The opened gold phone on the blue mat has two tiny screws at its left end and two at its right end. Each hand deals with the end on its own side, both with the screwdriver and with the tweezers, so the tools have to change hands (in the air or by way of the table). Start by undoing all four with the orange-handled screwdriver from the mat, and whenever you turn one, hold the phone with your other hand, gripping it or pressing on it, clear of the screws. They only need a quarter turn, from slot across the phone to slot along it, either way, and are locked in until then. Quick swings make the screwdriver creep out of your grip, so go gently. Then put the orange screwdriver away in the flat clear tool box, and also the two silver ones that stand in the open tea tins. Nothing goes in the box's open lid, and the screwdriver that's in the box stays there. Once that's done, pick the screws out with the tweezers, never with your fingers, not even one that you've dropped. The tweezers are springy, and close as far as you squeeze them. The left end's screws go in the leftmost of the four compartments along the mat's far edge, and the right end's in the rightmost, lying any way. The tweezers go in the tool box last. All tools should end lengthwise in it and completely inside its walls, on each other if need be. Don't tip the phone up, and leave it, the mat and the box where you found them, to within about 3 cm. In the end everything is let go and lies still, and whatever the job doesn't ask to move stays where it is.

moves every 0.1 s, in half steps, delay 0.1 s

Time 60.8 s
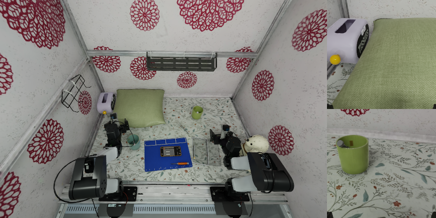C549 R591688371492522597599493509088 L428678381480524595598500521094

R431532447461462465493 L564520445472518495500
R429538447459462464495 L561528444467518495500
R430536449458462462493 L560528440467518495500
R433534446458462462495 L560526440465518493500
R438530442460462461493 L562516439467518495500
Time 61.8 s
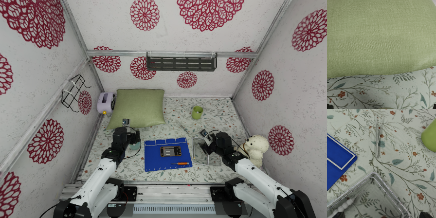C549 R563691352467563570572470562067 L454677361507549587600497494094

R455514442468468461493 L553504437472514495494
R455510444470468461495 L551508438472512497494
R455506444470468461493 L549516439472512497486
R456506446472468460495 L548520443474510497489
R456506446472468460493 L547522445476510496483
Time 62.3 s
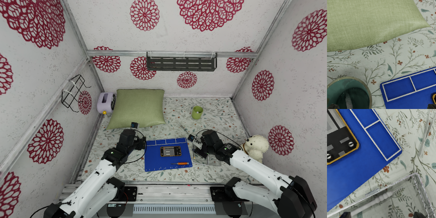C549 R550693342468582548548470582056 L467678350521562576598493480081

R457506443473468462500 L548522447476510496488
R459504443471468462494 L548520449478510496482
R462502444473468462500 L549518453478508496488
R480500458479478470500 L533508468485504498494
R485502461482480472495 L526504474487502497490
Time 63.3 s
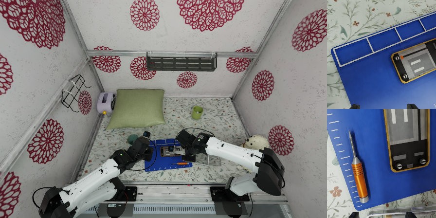C549 R533694328488598518510483598043 L483687336533575557593484467046

R495510481490490488500 L510494491
R493510481490488488500 L508494492
R494504485493490491500 L507492494496500499500
R494506487494492493500 L503492497
R499508488495494495500 L501490498
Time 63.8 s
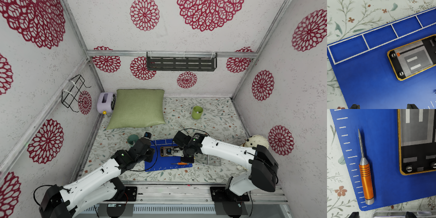C549 R532697326493599514505487599043 L485688334534576555593483467046

R499510490495494495500 L501490498
R499508490496496495500 L502488499
R499506490497496497500 L502488499
R499504490497496497500 L502490499
R502504491 L499496498
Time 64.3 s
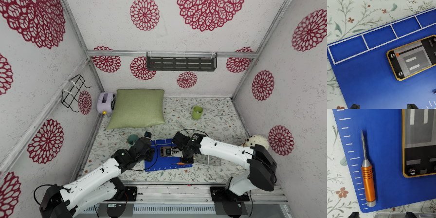C549 R532698325493599513504487599043 L485687334534576555593482467046

R502504491
R504504491
R504504493
R505502495
R505502495
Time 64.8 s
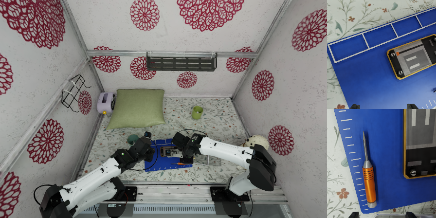C549 R531698325493599513503487599043 L485687334534577554593483467046

R503500495
hold
hold
hold
hold
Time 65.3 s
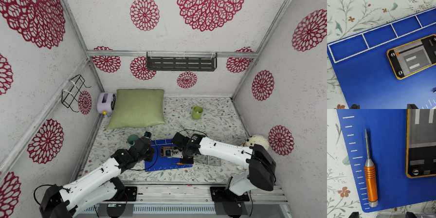C549 R532699325494599512502488599043 L485687334534577554593482467046

hold
R496506501498500501500
R494512500497498497500
R491528498493498491500
R487540497492496488500
R482550497490496486500
R482556495489496484500
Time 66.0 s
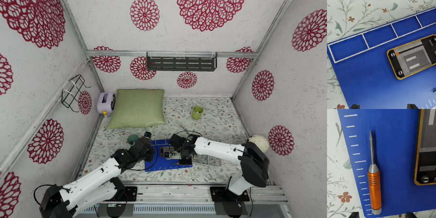C549 R531704324501600508500492600043 L485687334534577554593482467046

R481554497489496484500
R479550498492496486500
R484536500493496491500
R487526499496498493500
R492512502
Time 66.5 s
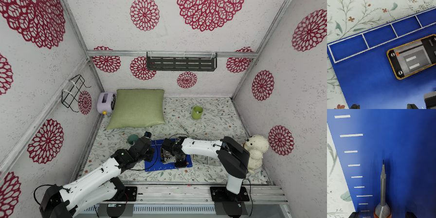C549 R528715323512599500496500600043 L485687334534577554593482467046

R494508502
R500508500
R500508500
R500508500 L500494500
R500508500 L500488500
R500506500500500500460 L500472500
R500506500500500500460 L498464499
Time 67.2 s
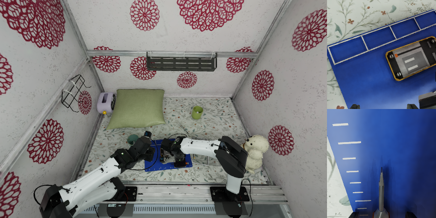C549 R527715323512599501496500600032 L485685335534576555593482467046

R503506495498500499480 L495456495
R505506495498500499488 L492456492495500505500
R505506495498500499488 L489458489496500509500
R505506495498500499488 L488462487497498511500
R505498495 L484468486501496518500
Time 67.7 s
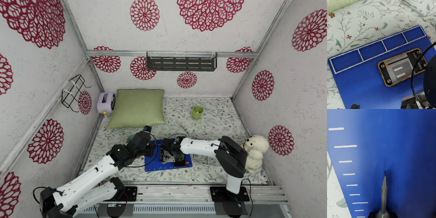C549 R527715323512599501496499600013 L487672335537573557592480466046

R505488495 L480470487505492524500
R505466495 L476468488508490529500
R505442496496502499490 L473466491512486530500
R502420506494508500490 L469468494515484531500
R502406514492514502490 L467470495517482533500
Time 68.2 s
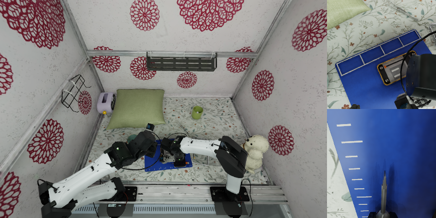C549 R527713323513599499496501600013 L489661332532572562593490463046

R505408524486526502490 L471486493518480534500
R515414533479536500490 L475500492520480534500
R518422536472544497490 L481526491520480534500
R520432534468546496490 L483540490524478533500
R515440523464548498490 L489552489526478532500
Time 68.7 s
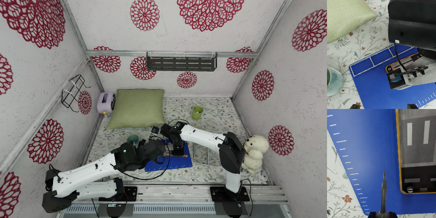C549 R524698331508599489512510599013 L491658328520568570594508466046

R509442516464548498490 L489562489526478532500
R495454504464550498490 L489564489526478532500
R482466495465550499490 L489560491529478531500
R470480483463550500490 L489558491531480529500
R462488482463552500490 L489556491531482531500
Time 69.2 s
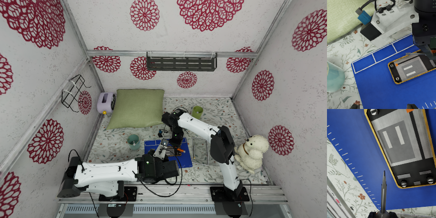C549 R520694338501595470538528588013 L497669323506562578593525473046

R456490483463554500490 L489552489531482531500
R453490486465556501490 L489548489531484531500
R449488489465556501490 L490544488533486530500
R448486492466556503490 L493536490533488528500
R445488495468556503490 L495528495532490524500
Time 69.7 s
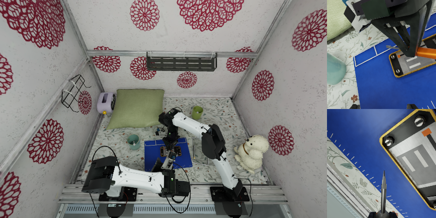C549 R510697336489587453560544567013 L502683318492551585589542483046

R443490495468556503490 L492522502529492523500
R440490502470554504490 L485510514526494520500
R441488504472550506490 L481500522522496519500
R450484506477542506490 L478492525517498518500
R456482506481536507490 L477490523514500519500
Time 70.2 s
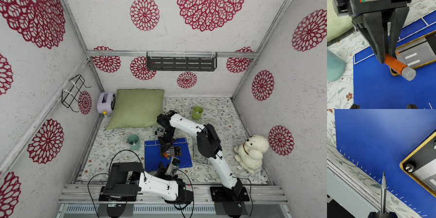C549 R501700335474578443576553537013 L504691316485542589588548492046

R464482506485530506490 L477490523512500520500
R469486502487526504490 L477492523512500520500
R475490501487524504490 L477494521512502520500
R482492501488520501490 L476494519510502520500
R482490501488518503490 L474496518510502520500
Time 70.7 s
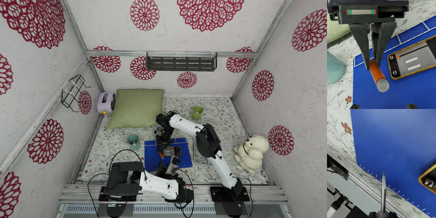C549 R495700336463573442580557520013 L504690318485541590588546493046

R480488502488518503490 L472496518508502523500
R484488500490514503490 L471494516508502523500
R491488498492510502490 L471494516508502523500
R495488497494506502490 L471492514510500522500
R497488497496504501490 L475492513508500521500
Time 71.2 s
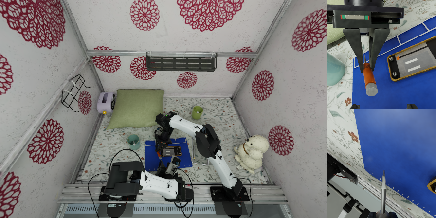C549 R492700336458570443581558512013 L504691319485540591588548493046

R499488496 L481492507507500517500
R499490496 L487496504503500512500
R499490496 L490500501502500508500
R499490498 L496502499
R500490500
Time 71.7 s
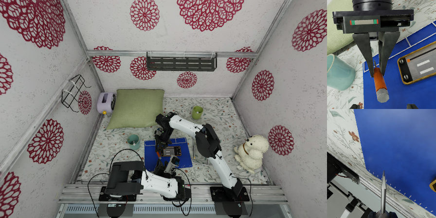C549 R492700336458569442581558510013 L501690320483535592583555495046

R500490500
R500490500
R500492500
R500492500
R500492500
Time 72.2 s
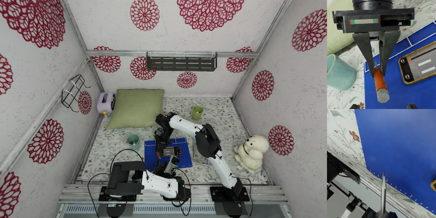C549 R492700336457569442581558510013 L501690320482535592583556495046

R500492500
R500492500
R500492500
R500492500
R500492500
R500494500
hold
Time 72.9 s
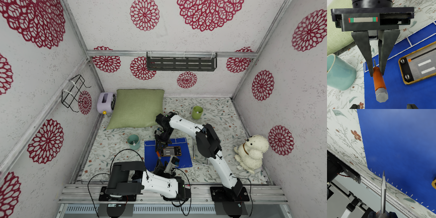C549 R492699336457569442580558510013 L501690320482535592583555495046

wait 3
L499502504498498501500
L497504511498496501500
L494508522499490502500
L490512532499484502500
L493512527499486502500
L498508523499488502500
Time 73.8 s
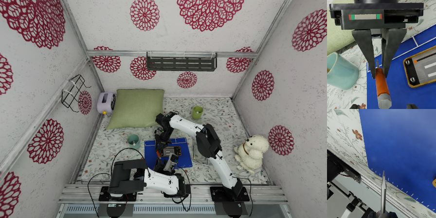C549 R492699336457569442580559510013 L499691323477535591582557500046

L501504518498492501500
L499506519498490501500
L497506519498490501500
L499506517498492501500
L499504517498492501500
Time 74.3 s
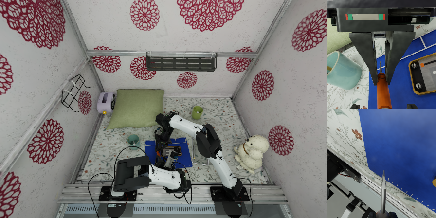C549 R492699336457569442580559510013 L498692327471534589582558505046

L499504517498492501500
L501504512
L502504508
L503502503498498501460
L503502503498500501460
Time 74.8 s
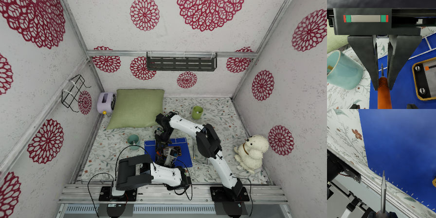C549 R492699336457569442580558510013 L498693329467534588581558508036

L503500503498500501475
L502500501498500501488
L502500501498500501488
L502500501500500500488
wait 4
R500502500500500500524
R500502500500500500524
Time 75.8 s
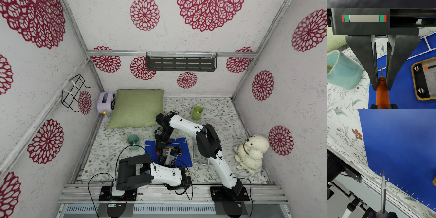C549 R492699336457569442581558509015 L498693329467535588581558507013

R500502500501500502519
hold
hold
hold
R506496507
R510488512
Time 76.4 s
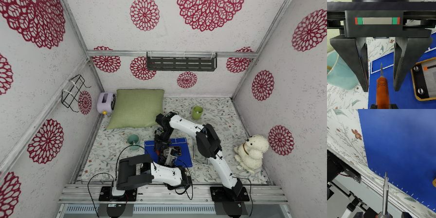C549 R492699335457569442581558510035 L498693329467535588581558507013

R519472522
R528458532
R543452536505500503500
R561462531504500501500
R579478509508500500500 L499498502495498497490
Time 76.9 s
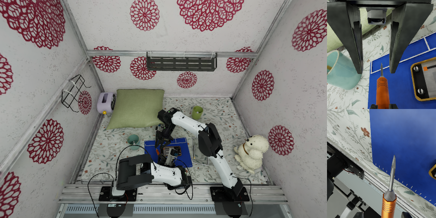C549 R495693340455569443579561511035 L498693329467535588581558507013

R590480496514498504500 L498496507491498496490
R595482490521496509500 L497494513481494491490
R587484499527496513500 L497488519472492483490
R562494508524496512500 L500486516474492482490
R562502508524496512500 L507486517469494479490
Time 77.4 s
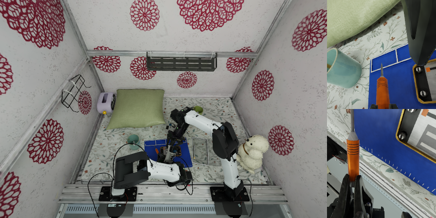C549 R512689337453571448577562515035 L497692332465542584583556507013

R568504506526496511500 L511490518463494479490
R565504503521496509500 L511490516467496478490
R567498508526496511500 L514484519463494473490
R567500508529496515500 L516484519459496472490
R556514507531496514500 L517482524454494467490
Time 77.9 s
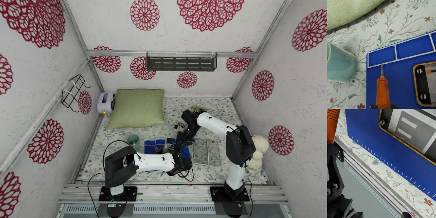C549 R525688336448573456572565523035 L496691336464559572588548504013

R536520517533496516500 L518480526451494466490
R496532530538494518500 L521478523451494464490
R473542539540496518500 L522478521451496464490
R460546544541496520489 L517478516449498465490
R451542549543498521489 L514480515447498467490
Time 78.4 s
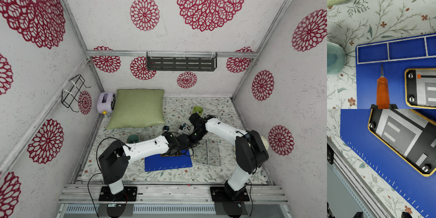C549 R530692336441574468565567536033 L496687344471582549595531504013

R447538550544500523481 L514482513447498467490
R446536552544502523487 L518484514447498467490
R449534554542502524487 L517490510447500467490
R452532553539504520494 L519488507450500468490
R463522548530504517500 L518490499461502473490
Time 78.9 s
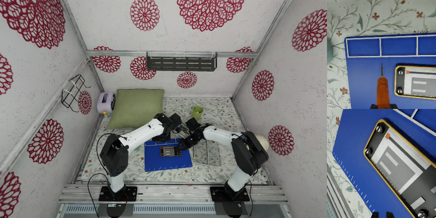C549 R522701340433572481556565552006 L496684351485596522599514506013

R471524539522504511496 L521494494467504478490
R480528533515504508500 L522498490473504478490
R486538523509504504500 L521498494476504480490
R492540517504504501500 L519502495483504484490
R494534514 L521504494490504486490
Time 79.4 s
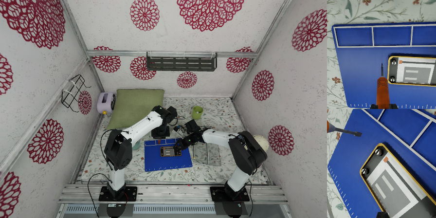C549 R519704344428569490552562559000 L496685352493600504600506507013

R494528514 L523508494494504487490
R495526512 L522508496495504489490
R496526509 L521512494497504488490
R498524507 L522514496497504490490
R500522506 L520512497497504490490
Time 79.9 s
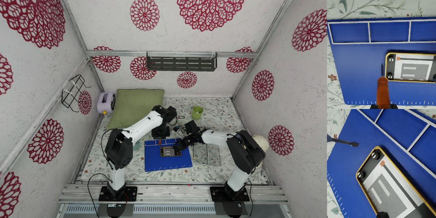C549 R518705345428568491551561560000 L497686351495600500600505507013

R500522506 L519506501499504490490
R500522506497504497500 L519504501499504490490
R500520506 L517504501499504490490
R499512504 L517504501499504490490
R499504502 L517504501499504490490
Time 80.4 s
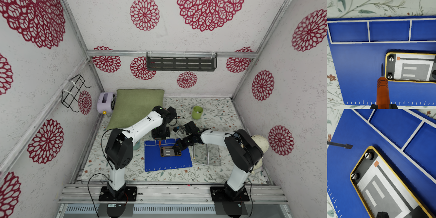C549 R518708345428569491553561559000 L497686350496600500600504507013

L515504502500502492490
L511500501
L506500500
hold
hold
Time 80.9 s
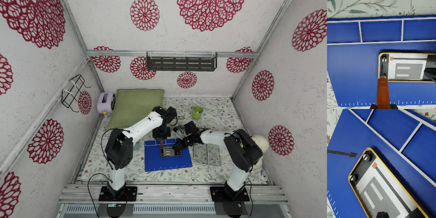C549 R518708346428569492553561559000 L500687351500600500600500506013

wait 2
R503508497498500499500 L498500501
R503518495495500497500 L501502502
R503518497
R503520497495500497500 L503504503501502502490
R503516497495500497500 L505506505
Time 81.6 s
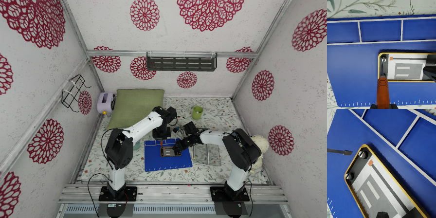C549 R518710345429570491554562558000 L500687351500600500600500506013

R503516497 L506508507499502502490
R503518497495500497500 L508510506
R503518497 L508508508
R503518497495500497500 L508502508
R502512499 L508498508
